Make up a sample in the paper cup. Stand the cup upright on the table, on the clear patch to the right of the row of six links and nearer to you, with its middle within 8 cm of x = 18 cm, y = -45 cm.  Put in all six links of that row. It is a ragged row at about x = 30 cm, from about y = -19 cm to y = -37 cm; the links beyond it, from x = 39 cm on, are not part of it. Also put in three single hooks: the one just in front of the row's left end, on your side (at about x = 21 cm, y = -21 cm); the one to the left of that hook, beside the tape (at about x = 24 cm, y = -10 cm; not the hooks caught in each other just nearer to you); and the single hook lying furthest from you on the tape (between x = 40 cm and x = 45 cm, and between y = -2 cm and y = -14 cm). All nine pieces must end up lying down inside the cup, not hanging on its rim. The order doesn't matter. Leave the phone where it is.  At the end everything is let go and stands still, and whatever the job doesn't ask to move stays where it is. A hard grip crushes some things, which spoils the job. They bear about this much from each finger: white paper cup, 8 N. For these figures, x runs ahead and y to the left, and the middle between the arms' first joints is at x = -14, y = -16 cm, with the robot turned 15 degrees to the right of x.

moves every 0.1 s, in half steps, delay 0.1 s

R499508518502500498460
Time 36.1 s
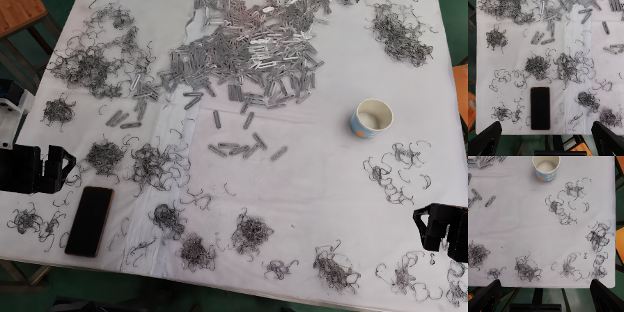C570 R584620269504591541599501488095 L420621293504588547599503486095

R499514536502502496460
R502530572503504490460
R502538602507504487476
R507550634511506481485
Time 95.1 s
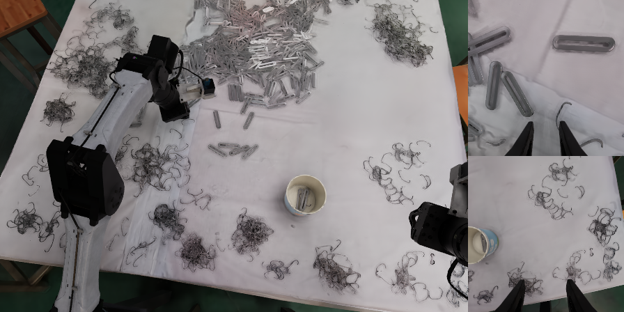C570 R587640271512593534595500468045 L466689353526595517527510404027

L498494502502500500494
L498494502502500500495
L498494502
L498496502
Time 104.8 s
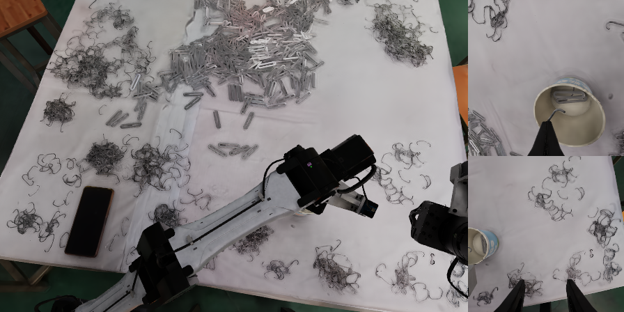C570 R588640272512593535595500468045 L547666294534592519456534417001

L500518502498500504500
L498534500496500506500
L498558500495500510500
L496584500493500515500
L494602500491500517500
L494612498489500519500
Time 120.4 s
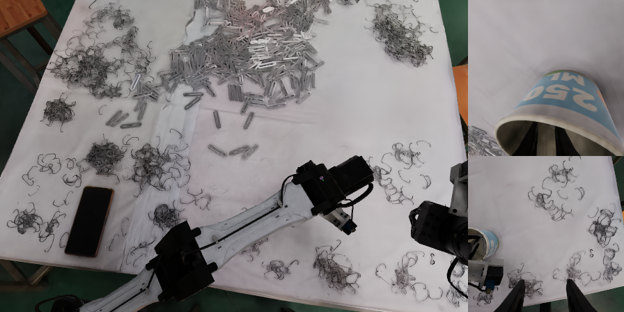C570 R588640272512593535595500468045 L544682296516595527432530434020

L498392500511500481500
L489370509510498479500
L484358521512498475500
L462390529507496481500
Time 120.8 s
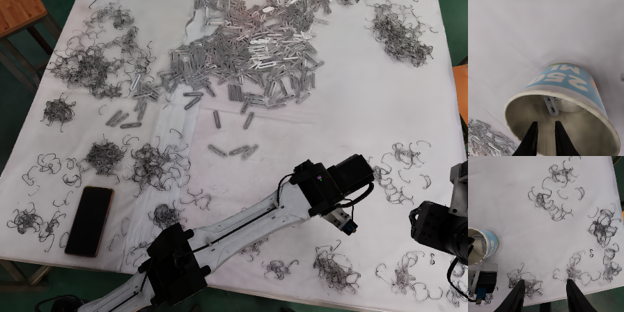C570 R588640272512593535595500468045 L543675295519594529433533434020

L441430537499494492500
L416464553494494498517
L399480562490494501517
L375492568486492503510
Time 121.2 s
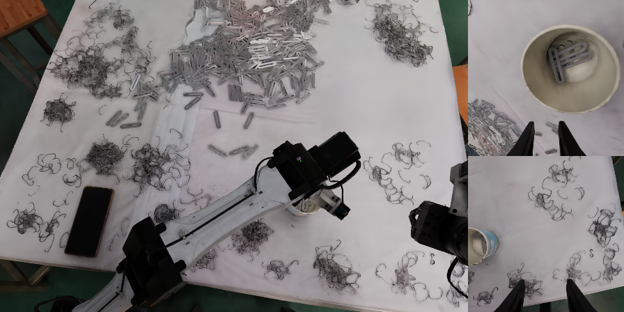C570 R588640272512593535595500468045 L534670302519594528437533430031

L368488577488492501500
L366490579488492499500
L368496577488494499500
L381498566488498501500
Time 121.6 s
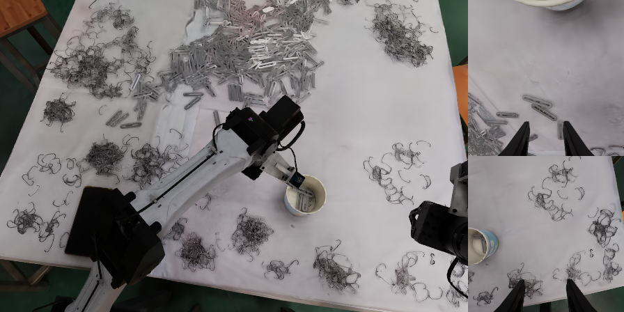C570 R588640272512593535595500468045 L510676316511598519444522420037

L392500557488500501500
L419510537488504503500
L438526523486504503500
L464538505484506505500
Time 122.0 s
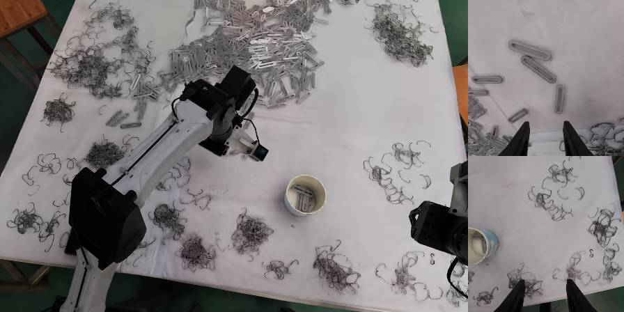C570 R588640272512593535595500468045 L492678327509598516449518416037

L481544493484508505500
L495534488486508505500
L497522488490506503500
L499510490494506500500
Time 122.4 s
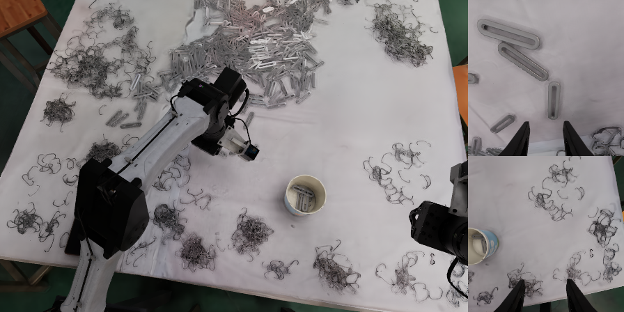C570 R588640272512593535595500468045 L488685328506599509448511415037

L499506490494504500500
L501504490494504500500
L499504490494504500500
L499500492496504500500
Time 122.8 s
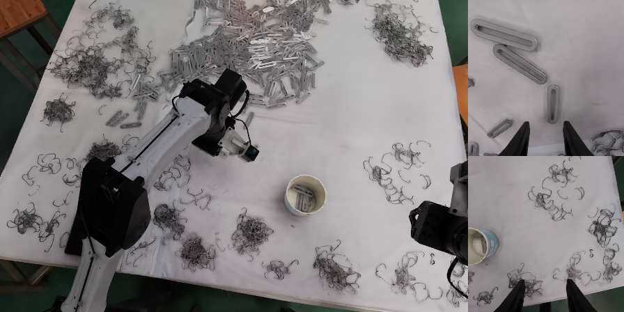C570 R588640272512593535595500468045 L488686328505600508447510416037

L499496492
L499496492
L499496492
L499496492
L500496494
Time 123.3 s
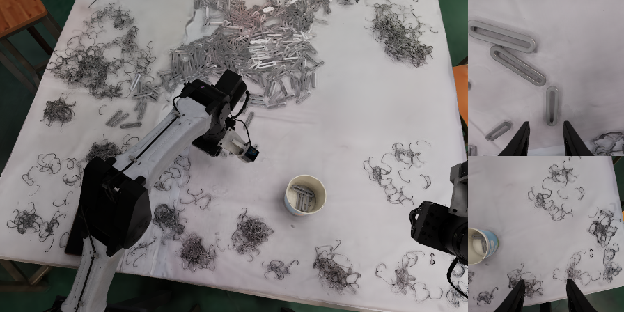C570 R588640272512593535595500468045 L489687328505600507447509416037

L500496496
L500496498
L500496500
L500496500
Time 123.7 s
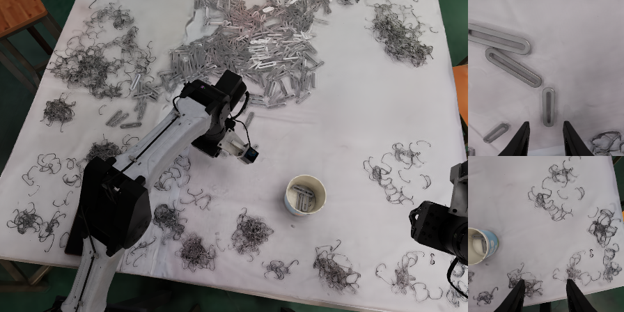C570 R588640272512593535595500468045 L488687327505600506446508416037

L500496502
L500496500
L500496500
L500496500
L500496502
L500496500
L500496500
L500508500498500500500
L500520498496500502500
L502526498
L502534498494500504500
L500538498492500505500
L498544498492500505500
L498540496492500505500
L498536496494500504500
L498530496494500504500
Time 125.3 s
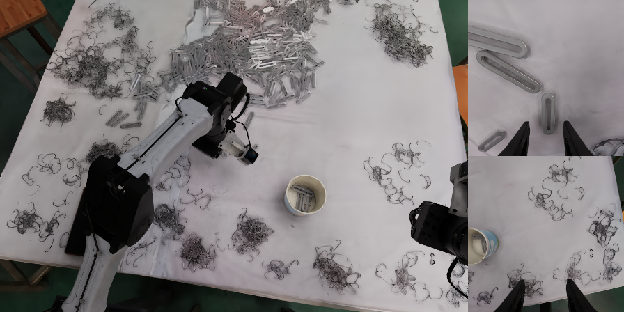C570 R588640272512593535595500468045 L488690327504600504446506416037

L498528496494500502500
L498528496
L498526496
L500526496
L500526496
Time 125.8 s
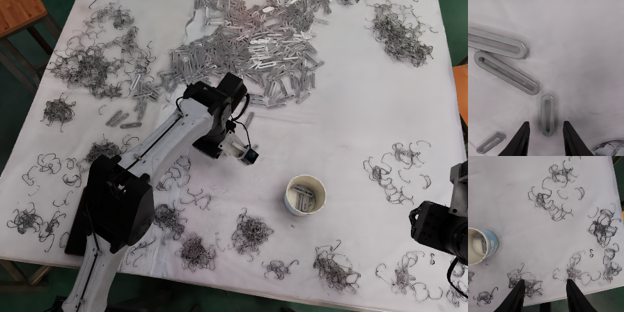C570 R588640272512593535595500468045 L488690327504600504446506416037

L498524498
L498514500
L500508500
L502508500
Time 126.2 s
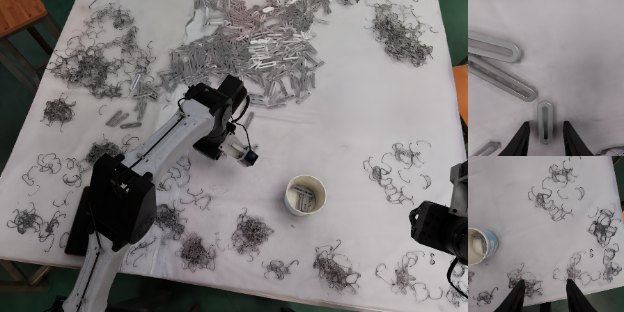C570 R588640272512593535595500468045 L488693326503600502446504416037

L500508500
L500508500
L500508500
L500508500
L500508500
L500508500
L500508500
L500506500
L500506500500500502495
L500506498500500502495
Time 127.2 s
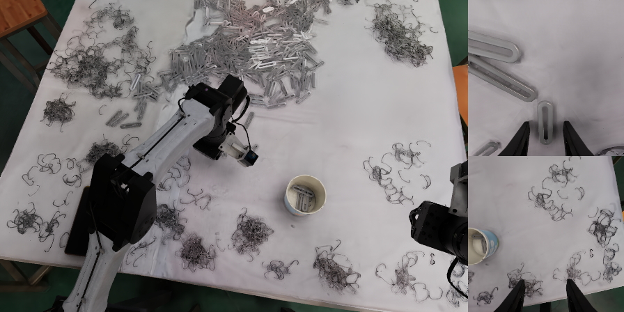C570 R588640272512593535595500468045 L488693326503600502445503416036

L500506500500500502494
L500506502500500500494
L500506502500500500494
L500506504502500500494
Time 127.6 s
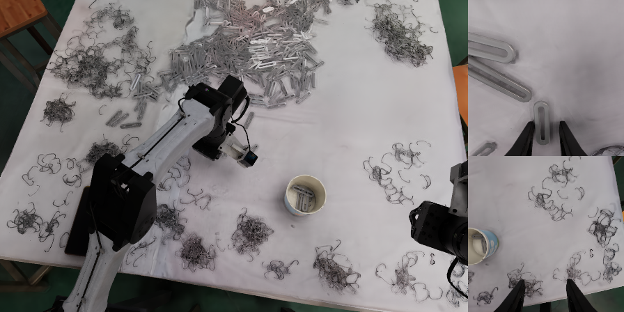C570 R588640272512593535595500468045 L488693326502600501445502416028

L500506502502500500494
L500506502502500500494
L500506502502500500494
L500506502502500500494
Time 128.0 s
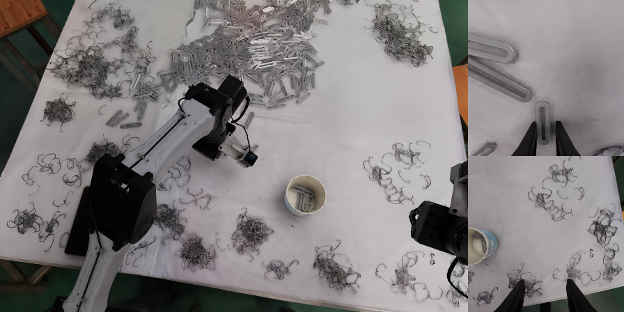C570 R588640272512593535595500468045 L488693326503600501445502416020

L500506502500500500494
L500506502500500500494
L500506502500500500495
L500506502500500500495
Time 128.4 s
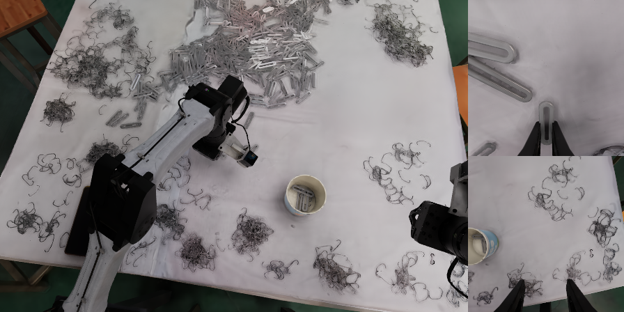C570 R588640272512593535595500468045 L488693326503600501445502416013

L500506502500500500495
L500506502500500500495
L502486504504500498507
L502468506508500495500
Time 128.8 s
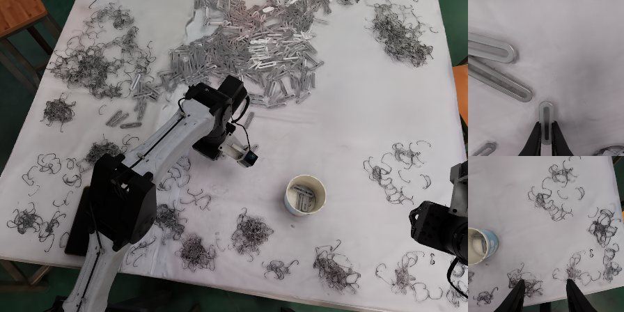C570 R588640272512593535595500468045 L488693326503600501445502416013

L507430507515500491500
L509392509523500486500
L524366502527498482500
L542342495528498480500
